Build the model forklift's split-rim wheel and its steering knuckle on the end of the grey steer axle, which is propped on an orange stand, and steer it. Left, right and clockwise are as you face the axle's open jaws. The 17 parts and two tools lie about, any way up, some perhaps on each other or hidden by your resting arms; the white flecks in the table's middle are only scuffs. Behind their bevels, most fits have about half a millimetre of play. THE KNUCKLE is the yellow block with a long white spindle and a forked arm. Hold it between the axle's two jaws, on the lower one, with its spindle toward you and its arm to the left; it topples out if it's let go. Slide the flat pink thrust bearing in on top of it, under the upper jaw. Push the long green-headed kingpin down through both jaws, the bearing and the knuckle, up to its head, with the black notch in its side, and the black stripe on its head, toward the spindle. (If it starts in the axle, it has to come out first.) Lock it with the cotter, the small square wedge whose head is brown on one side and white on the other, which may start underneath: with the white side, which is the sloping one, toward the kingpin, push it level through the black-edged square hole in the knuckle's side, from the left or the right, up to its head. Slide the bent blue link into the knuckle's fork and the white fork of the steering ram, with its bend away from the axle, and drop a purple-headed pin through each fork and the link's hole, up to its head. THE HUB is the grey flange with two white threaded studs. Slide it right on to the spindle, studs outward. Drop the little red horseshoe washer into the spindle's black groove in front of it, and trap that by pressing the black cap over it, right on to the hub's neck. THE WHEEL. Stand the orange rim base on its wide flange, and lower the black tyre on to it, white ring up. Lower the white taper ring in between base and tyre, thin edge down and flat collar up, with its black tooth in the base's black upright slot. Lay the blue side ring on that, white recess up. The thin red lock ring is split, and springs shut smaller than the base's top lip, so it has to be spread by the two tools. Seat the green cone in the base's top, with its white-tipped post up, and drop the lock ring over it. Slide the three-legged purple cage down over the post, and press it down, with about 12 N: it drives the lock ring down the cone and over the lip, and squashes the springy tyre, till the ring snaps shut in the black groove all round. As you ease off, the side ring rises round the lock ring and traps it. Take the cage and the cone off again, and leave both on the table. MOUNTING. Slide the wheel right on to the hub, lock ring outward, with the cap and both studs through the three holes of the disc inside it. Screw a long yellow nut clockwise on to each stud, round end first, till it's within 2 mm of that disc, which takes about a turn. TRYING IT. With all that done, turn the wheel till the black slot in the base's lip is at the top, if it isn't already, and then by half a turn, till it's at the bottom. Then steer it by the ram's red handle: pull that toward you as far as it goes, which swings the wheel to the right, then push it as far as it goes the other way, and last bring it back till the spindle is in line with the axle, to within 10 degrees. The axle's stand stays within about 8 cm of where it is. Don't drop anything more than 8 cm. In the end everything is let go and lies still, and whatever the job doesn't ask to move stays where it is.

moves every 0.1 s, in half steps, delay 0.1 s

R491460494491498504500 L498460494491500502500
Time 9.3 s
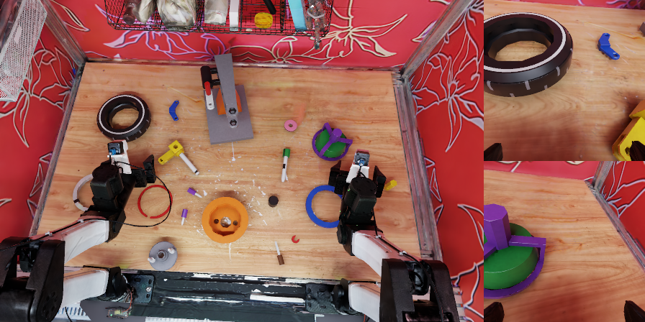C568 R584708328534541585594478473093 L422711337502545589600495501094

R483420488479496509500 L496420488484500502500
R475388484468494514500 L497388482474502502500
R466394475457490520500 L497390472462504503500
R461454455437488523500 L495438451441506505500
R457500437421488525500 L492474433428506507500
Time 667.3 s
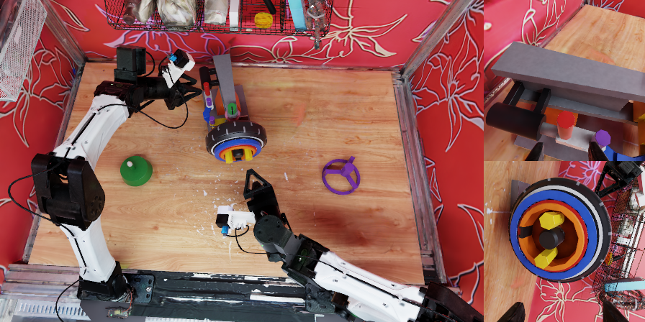C568 R507680310473523593477404517061 L471678375579546540545499411032

L488486444498506504500
L492496463
L491500472
L489502473
L490500470
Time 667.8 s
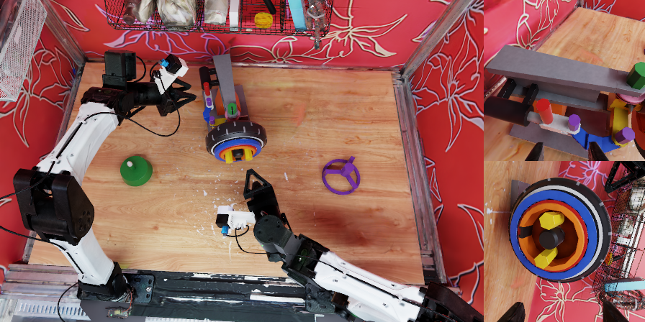C568 R507680310473523593477404517061 L468674367580546539544500410032

L491494472
L493492475
L493496475
L492500476
L493502478
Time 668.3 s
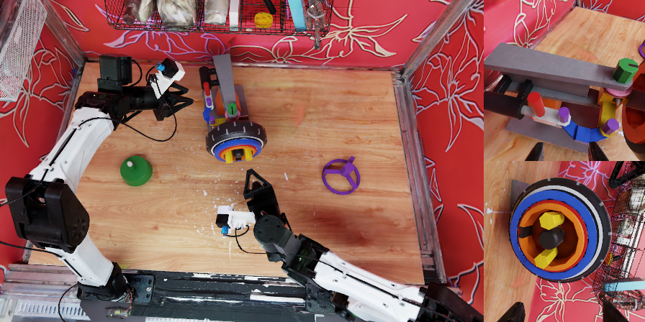C568 R507680310473523593477404517061 L467673363580547539544500410032

L494502485
L497502490
L498504491
L498504491
L497504492
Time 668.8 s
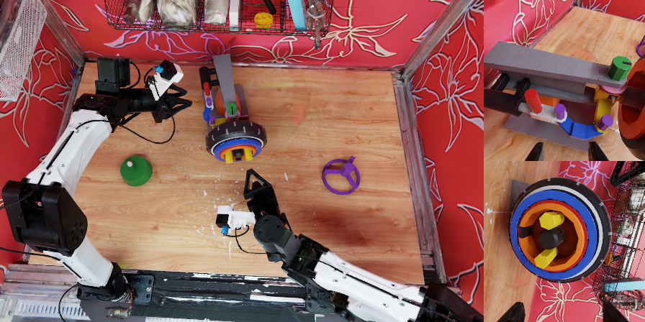C568 R507680310473523593477404517061 L467672362580547538544500410032

L498504494
L499502496
hold
hold
hold
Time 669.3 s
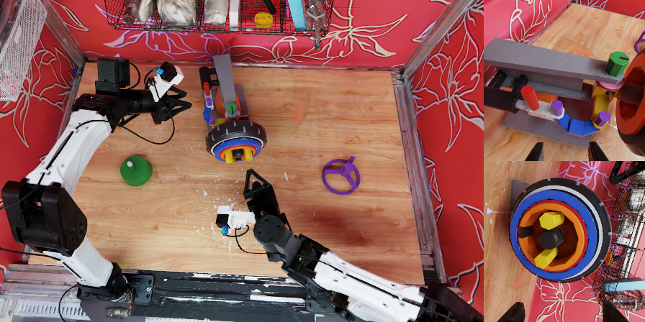C568 R507680310473523593477404517061 L466673361579548537543499410032

hold
hold
hold
hold
hold
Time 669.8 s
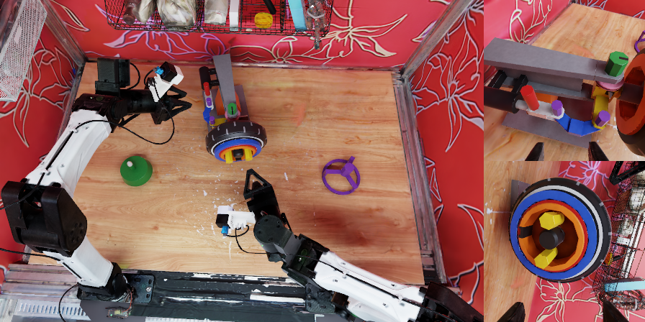C568 R507680310473523593477404517061 L466673361579548537543500410032

hold
hold
hold
hold
hold
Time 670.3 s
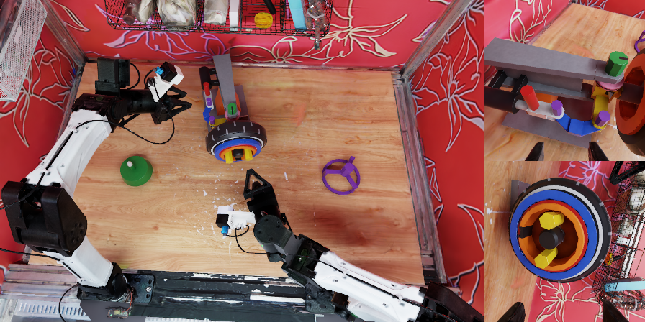C568 R507680310473523593477404517061 L466673361579548537543500410032

hold
hold
hold
hold
hold
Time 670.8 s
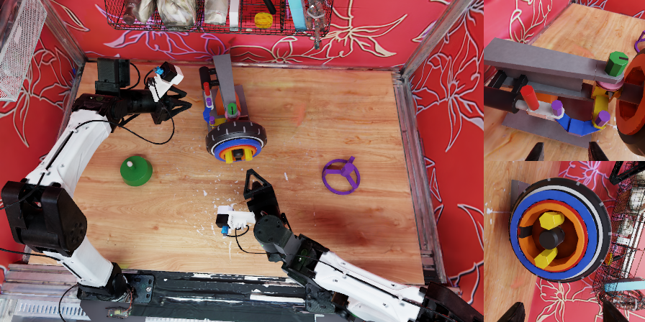C568 R507680310473523593477404517061 L466673361579548537543500410032

done
